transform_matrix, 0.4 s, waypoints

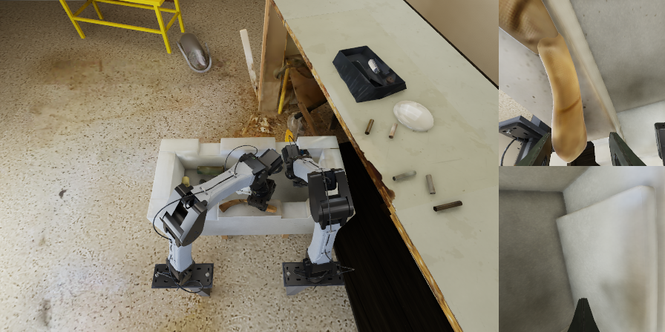R 358 -276 221, 21 -60 -77, -15 -80 58, 0. L 228 -67 301, -9 -24 -97, 91 -40 2, 56. Camera -149 -1 1181, 52 -1 -86, -1 -100 0
right matrix: 0.966 -0.152 0.207 0.358 0.003 -0.800 -0.600 -0.276 0.257 0.580 -0.773 0.221; gripper: 0.000
left matrix: 0.396 0.914 -0.086 0.228 0.882 -0.405 -0.240 -0.067 -0.255 0.019 -0.967 0.301; gripper: 0.056

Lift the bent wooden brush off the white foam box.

right matrix: 0.970 -0.152 0.192 0.351 0.005 -0.770 -0.638 -0.284 0.245 0.619 -0.746 0.219
left matrix: 0.389 0.915 -0.109 0.222 0.892 -0.403 -0.203 -0.063 -0.230 -0.019 -0.973 0.287; gripper: 0.055
